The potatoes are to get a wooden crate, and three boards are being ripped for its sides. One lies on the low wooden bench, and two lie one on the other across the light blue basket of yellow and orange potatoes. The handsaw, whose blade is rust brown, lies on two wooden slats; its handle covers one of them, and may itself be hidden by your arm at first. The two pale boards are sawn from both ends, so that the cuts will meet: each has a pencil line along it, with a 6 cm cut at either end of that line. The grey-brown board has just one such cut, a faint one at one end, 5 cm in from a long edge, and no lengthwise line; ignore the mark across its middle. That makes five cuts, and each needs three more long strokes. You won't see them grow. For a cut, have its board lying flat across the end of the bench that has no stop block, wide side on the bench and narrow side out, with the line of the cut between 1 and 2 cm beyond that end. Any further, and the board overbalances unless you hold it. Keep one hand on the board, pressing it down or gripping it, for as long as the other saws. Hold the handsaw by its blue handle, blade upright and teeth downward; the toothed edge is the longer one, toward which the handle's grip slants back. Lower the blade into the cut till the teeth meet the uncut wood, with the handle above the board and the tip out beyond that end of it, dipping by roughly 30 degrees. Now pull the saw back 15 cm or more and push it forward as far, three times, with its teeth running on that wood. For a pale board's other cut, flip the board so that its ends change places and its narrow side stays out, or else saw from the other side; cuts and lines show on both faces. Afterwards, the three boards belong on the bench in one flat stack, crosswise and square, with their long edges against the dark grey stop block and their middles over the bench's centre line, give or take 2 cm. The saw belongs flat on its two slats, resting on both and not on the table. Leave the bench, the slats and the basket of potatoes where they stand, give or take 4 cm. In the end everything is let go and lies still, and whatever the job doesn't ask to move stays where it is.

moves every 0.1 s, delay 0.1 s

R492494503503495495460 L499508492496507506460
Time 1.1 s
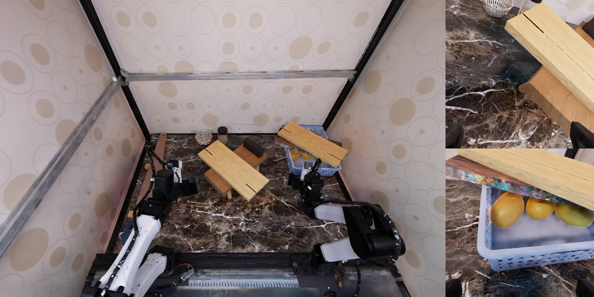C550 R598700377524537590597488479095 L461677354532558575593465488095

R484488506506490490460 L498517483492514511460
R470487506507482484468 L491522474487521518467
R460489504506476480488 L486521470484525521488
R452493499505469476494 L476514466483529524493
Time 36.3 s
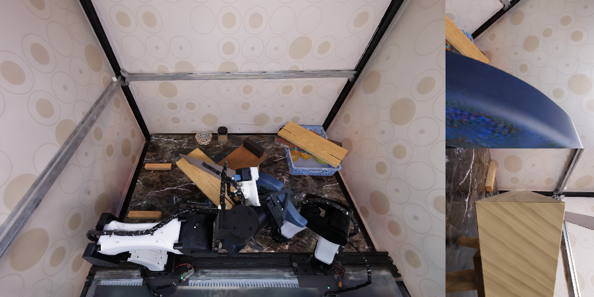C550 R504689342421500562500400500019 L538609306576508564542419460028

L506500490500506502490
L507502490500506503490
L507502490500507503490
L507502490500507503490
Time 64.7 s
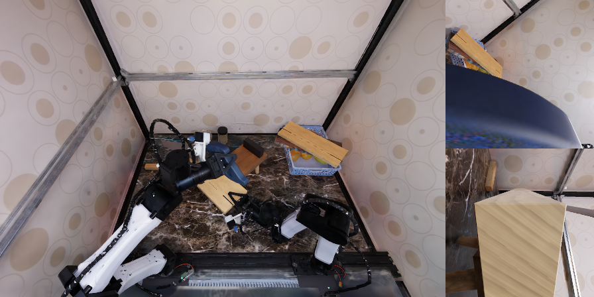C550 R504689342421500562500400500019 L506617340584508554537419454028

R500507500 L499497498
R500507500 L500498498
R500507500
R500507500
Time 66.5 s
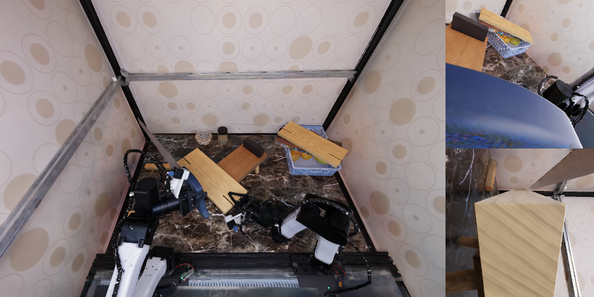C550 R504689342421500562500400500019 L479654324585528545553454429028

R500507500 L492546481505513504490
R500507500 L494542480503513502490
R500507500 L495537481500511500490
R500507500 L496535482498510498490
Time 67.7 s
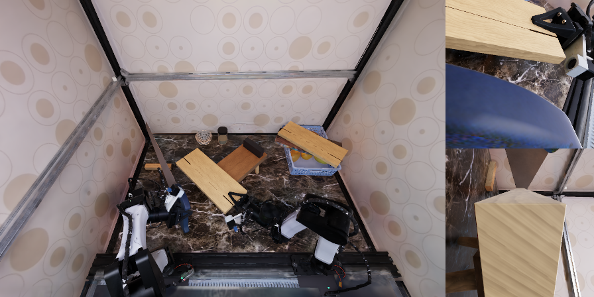C550 R504689342421500562500400500019 L459689324580555523549461422028

R500507500 L472510482473519506490
R500507500 L474508477470516506490
R500507500 L480502470470512508490
R500507500 L485497466470509510490
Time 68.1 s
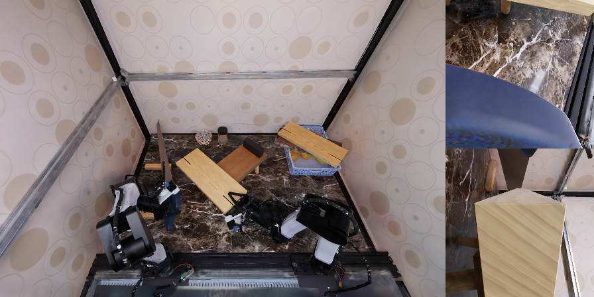C550 R504689342421500562500400500019 L447695326570571504545460420028

R500507500 L490494463472509510490
R500507500 L491493462474510510490
R500507500 L487496459474508507490
R500507500 L483497456475507505490
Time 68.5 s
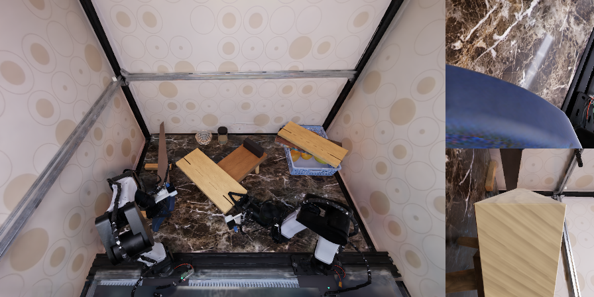C550 R504689342421500562500400500019 L438698323551585491544465418028

R500507500 L478498457477507505490
R500507500 L475497460480507505490
R500507500 L477496466483507505490
R500507500 L480496471485507505490
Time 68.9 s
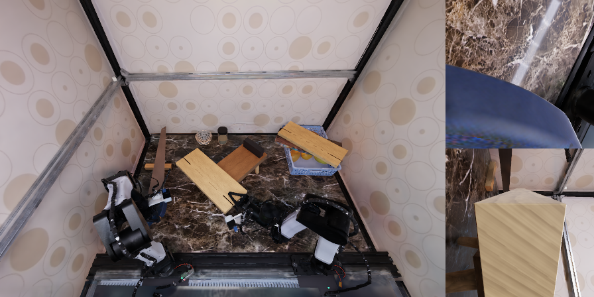C550 R504689342421500562500400500019 L423701318532593482542469415028

R500507500 L484497475487506504490
R500507500 L486498477488505504490
R500507500 L489499477489503502490
R500507500 L491500477489502501490
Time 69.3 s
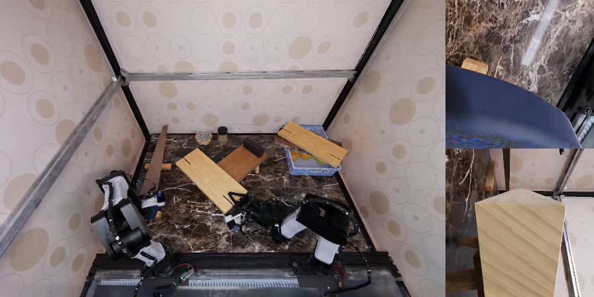C550 R504689342421500562500400500019 L413703318517597481538476411028

R500507500 L500499477489499498490
R500507500 L507498476488497495490
R500507500 L516497476488495492490
R500507500 L520496475487494490490
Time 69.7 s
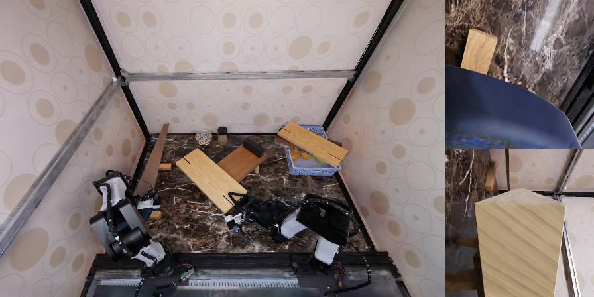C550 R504689342421500562500400500019 L407704319507598481535480409028

R500507500 L523496475487493489490
R500507500 L524496475487492488490
R500507500 L525496476487492488490
R500507500 L525496476488492488490
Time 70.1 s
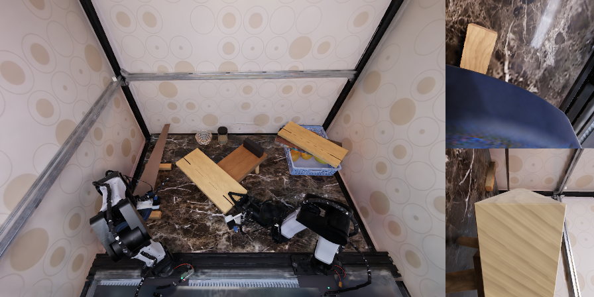C550 R504689342421500562500400500019 L406704318507598481535480408028

R500507500 L525496476488492488490
R500507500 L524495477489492488490
R500507500 L521495480490494490490
R500507500 L518496483491497491490
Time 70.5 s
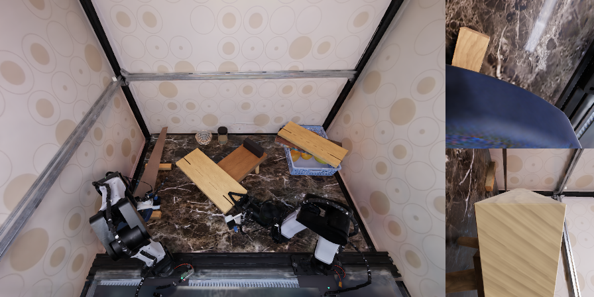C550 R504689342421500562500400500019 L409704316513597477539474412028

R500507500 L514496486493499493490
R500507500 L511496488495500495490
R500507500 L507497491496501497490
R500507500 L504498494498501498490
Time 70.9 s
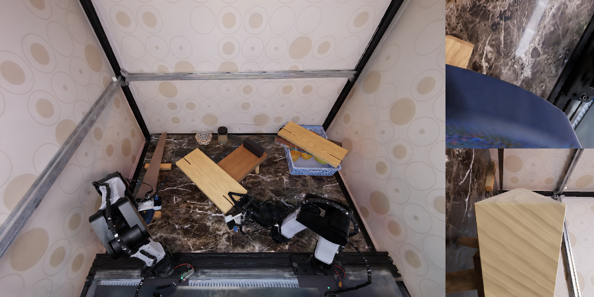C550 R504689342421500562500400500019 L412703313518595473539468414028

R500507500 L502499496
R500507500 L501500497
R500507500 L500500498
R500507500 L500499498
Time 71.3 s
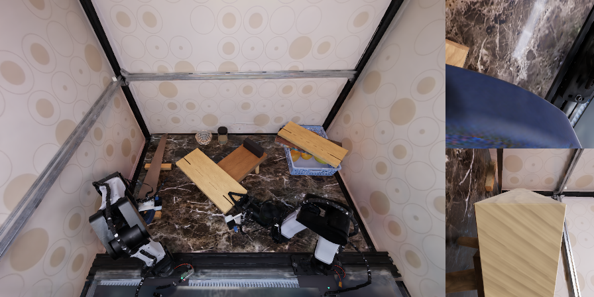C550 R504689342421500562500400500019 L413703313519594473539467414028

R500507500 L499499498
R500507500 L499499498
R500507500 L499499498
R500507500 L499499498
R500507500 L499499498
R500507500 L499499498
